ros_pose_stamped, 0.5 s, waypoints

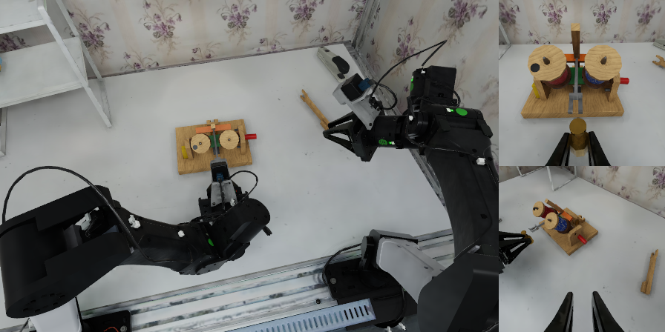R 247 -258 209, 60 60 -53, 70 -71 -1, 20. L 254 -26 83, 97 -7 -25, -7 -100 1, 18. Camera -115 -8 712, 52 -12 -84, -21 -98 0
right_pose: {position: {x: 0.2469, y: -0.2581, z: 0.2092}, orientation: {x: -0.811, y: -0.331, z: -0.446, w: 0.187}}
right_gripper: {position: 0.0195}
left_pose: {position: {x: 0.2540, y: -0.0256, z: 0.0834}, orientation: {x: 0.790, y: -0.025, z: 0.612, w: 0.024}}
left_gripper: {position: 0.0183}

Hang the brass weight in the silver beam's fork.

right_pose: {position: {x: 0.2477, y: -0.2571, z: 0.2088}, orientation: {x: -0.810, y: -0.332, z: -0.446, w: 0.188}}
right_gripper: {position: 0.0186}
left_pose: {position: {x: 0.2571, y: -0.0228, z: 0.0883}, orientation: {x: 0.787, y: -0.020, z: 0.617, w: 0.012}}
left_gripper: {position: 0.0000}
